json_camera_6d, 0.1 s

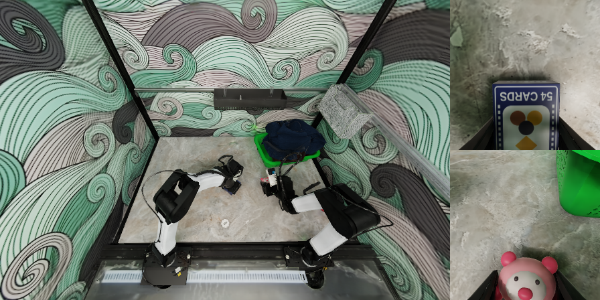R 244 188 858, -26 -21 94, 95 -24 20, 58. L 41 208 850, 24 40 89, 76 49 -42, 60. Camera 799, 0 -65 -76
{"right": {"position": [0.244, 0.188, 0.858], "rotation": [-0.185, -0.948, -0.260, 0.949, -0.241, 0.203], "gripper": 0.058}, "left": {"position": [0.041, 0.208, 0.850], "rotation": [0.601, -0.777, 0.188, 0.763, 0.487, -0.425], "gripper": 0.060}}

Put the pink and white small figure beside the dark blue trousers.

{"right": {"position": [0.244, 0.191, 0.854], "rotation": [-0.184, -0.943, -0.276, 0.947, -0.246, 0.208], "gripper": 0.017}, "left": {"position": [0.040, 0.206, 0.851], "rotation": [0.599, -0.779, 0.183, 0.765, 0.490, -0.418], "gripper": 0.019}}
